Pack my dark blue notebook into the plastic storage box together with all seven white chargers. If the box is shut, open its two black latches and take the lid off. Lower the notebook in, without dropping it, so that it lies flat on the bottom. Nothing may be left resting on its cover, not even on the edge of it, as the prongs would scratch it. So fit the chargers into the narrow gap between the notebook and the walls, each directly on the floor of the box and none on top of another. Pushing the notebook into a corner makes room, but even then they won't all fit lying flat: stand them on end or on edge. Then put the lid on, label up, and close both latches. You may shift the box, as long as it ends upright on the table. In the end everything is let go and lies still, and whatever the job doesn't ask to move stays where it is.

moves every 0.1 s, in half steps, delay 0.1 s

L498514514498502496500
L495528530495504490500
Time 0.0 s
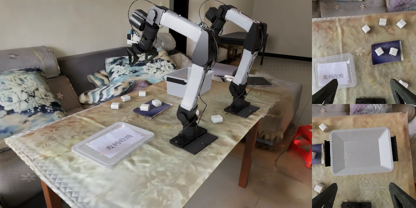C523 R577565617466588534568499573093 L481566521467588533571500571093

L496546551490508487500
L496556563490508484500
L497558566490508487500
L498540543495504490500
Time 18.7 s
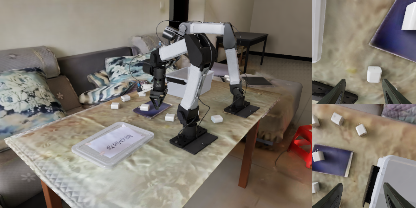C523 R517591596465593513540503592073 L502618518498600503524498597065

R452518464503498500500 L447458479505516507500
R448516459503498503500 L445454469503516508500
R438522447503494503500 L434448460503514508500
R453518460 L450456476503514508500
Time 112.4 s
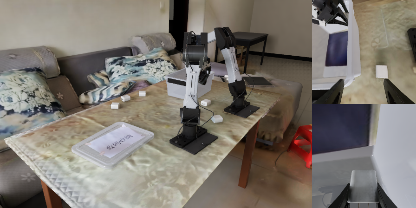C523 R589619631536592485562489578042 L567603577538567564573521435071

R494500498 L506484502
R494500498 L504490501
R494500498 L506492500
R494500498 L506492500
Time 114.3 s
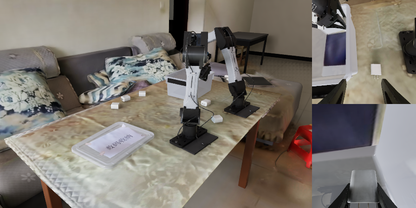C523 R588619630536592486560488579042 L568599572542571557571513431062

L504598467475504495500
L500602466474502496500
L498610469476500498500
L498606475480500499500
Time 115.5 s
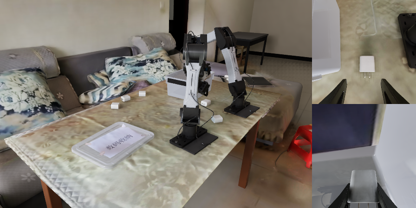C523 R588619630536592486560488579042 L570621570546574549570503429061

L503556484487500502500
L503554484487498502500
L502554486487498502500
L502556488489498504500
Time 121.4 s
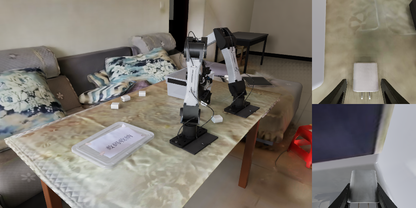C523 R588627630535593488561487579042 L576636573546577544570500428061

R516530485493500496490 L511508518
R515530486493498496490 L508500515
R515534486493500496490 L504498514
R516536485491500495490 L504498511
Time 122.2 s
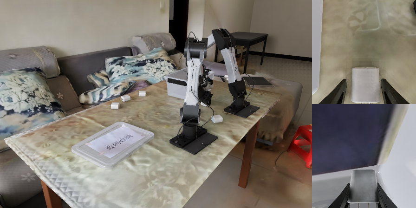C523 R588632631534593489560487579042 L577637574545577544570500429061

R517518483491500495490 L504496511
R517518483491500495490 L504496511
R517518483491500495490 L503502503
R517518483491500495490 L501506498
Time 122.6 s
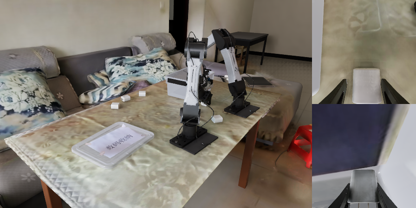C523 R588632631534593489560487579042 L577637575545577545570500429061

R517518483491500495490 L501510493499500502500
R517516483491500495490 L499514489
R513512488493500496490 L499514489
R508506494 L499514489
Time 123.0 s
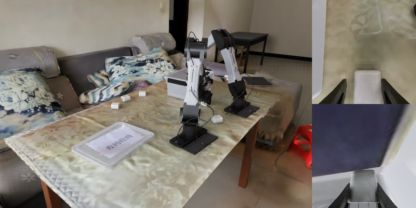C523 R589634630536592487560488579042 L577636575545576546570501429061

R507504495 L499514489
R505504494 L499514489
R505504494 L498514490
R505504494 L498512490
R505504494 L498508493
R505504494 L498506493
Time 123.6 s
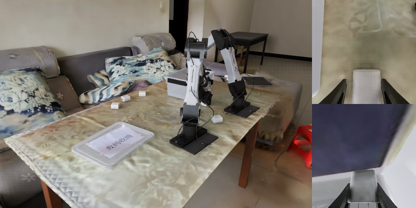C523 R589634630536592487560488579042 L577637575545577545570501429061

R505504494 L500504494
R507504495 L500504494
R505504494 L500504494
R505504494 L500504494
R505504494 L500504494
R505504494 L500504494
R505504494 L500504494
R505504494 L498504496
R504504495
R504504495
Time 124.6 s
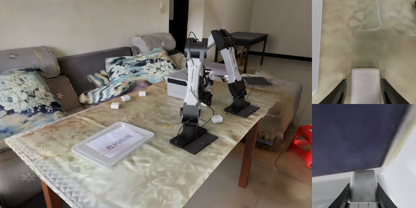C523 R589634630536592487560488579042 L577638574545577545570500429061

R504504495
R504504495498500499514 L500500500498498499491
R504504495498500499510 L500500500498498499491
R503500500500500500505 L500500500500498500482
R496496507 L500500500500500500482
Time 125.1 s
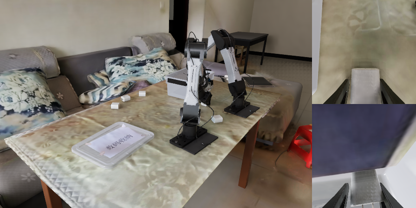C523 R590635628537592485559489580051 L577638574545577545571500429045

R496494507 L500500500500500500482
R496494507 L500498500500500500482
R496494507 L500500500500500500491
R495494509 L500498500500500500491
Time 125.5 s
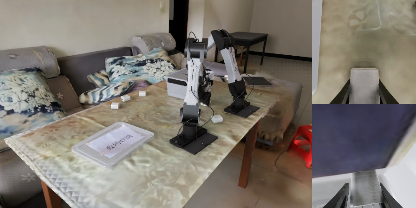C523 R590635628537592486560489580051 L577638574545577545571500429042

R496494507 L500500500500500500491
R495494509
R491484513
R489476519507500504500
R486462522507500504500 L499490502
R484448525507500504500 L500480503501500498490
R479434527510500506500 L500456503
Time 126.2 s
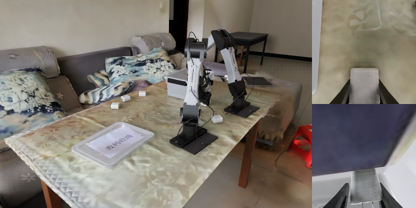C523 R590633628538591484559489580051 L577638574545577545571500429042

R477426530513500509500 L500432503
R469408527521500513500 L501400511507500498490
R464390524525500516500 L504370527515498497490
R461370524530502520500 L499336538521496494490
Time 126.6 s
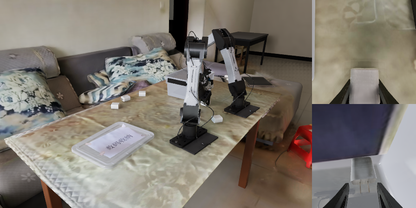C523 R589625629537591485559489580051 L576633570543582538571496429042

R455362522533502523500 L493320539521492494490
R460396516528502519500 L494360535521494494490
R462406510526502519500 L480362538520486496490
R464404506521504518500 L460362532511478499490
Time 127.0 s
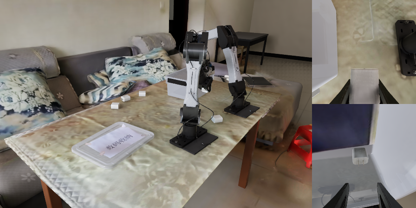C523 R586612631533594493559485579051 L576614572543580541572497431042

R467412508521504518500 L445358540513470498490
R469428508521504518500 L440356546521468497490
R477444502517504514500 L438372539518468497490
R480452502514504512500 L429394531514464499490
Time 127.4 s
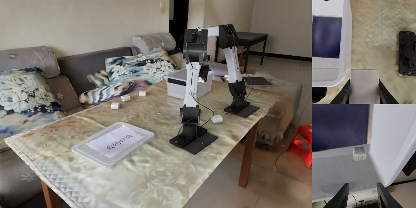C523 R584606632531595497560483578051 L568599576536581546581498442042

R479454503514502512500 L422402533514460499490
R480456504514502512500 L427414527511462499490
R480460502514502512500 L421422525513460500490
R480460502514502512500 L414432524513456500490
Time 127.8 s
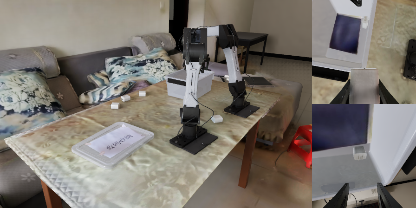C523 R584605632531595497560483578051 L557592580526581552590499457042

R480460502512502513500 L426442519511462499490
R482460503512502513500 L423456513511462499490
R482460503512504513500 L418468509510460501490
R482460503514502512500 L427474506510464501490
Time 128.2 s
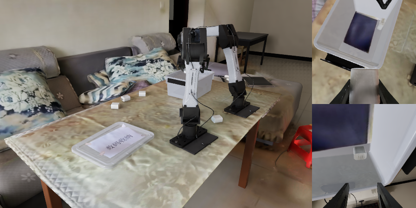C523 R584605632531595497560483578051 L546591582515581556597499475042

R482460503514502512500 L424486503510462501490
R482460503514502512500 L419502499510460501490
R482460503512504513500 L424502496507462501490
R482460503512504513500 L426512492507464501490
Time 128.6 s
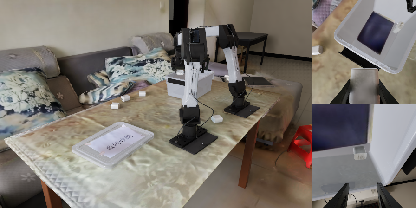C523 R583604632530595498560483578051 L534595583504581558600499494042

R486464501511502512500 L429520494510464501490
R487470500509502508500 L427532490509464502490
R489470501509502508500 L437542488507468501490
R489472501509502508500 L445546490506472502490
